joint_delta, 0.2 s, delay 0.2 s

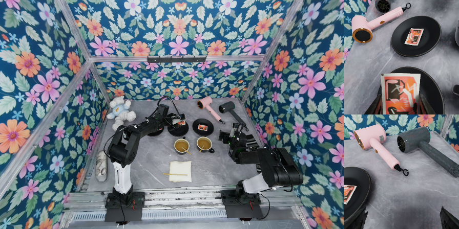R joints -1 85 18 45 6 6, 369 -323 80, 91 -10 -41, -12 -99 -3, 96. L joints -27 111 76 -5 30 50, 428 2 119, 35 -73 -58, -92 -16 -35, 44. Camera -126 67 876, 64 -2 -77, -2 -100 0

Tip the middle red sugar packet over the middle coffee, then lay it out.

L483666800156315590495
